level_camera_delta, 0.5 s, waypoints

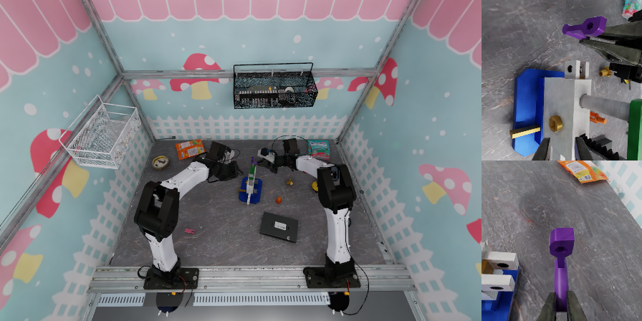R 98 795 623, -84 48 25, 17 -21 96, 11. L -3 749 524, 64 71 30, 76 -64 -10, 21. Camera 876, 0 78 63, 100 0 0

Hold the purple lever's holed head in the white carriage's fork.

R508526489501500499489 L499510500498500500499
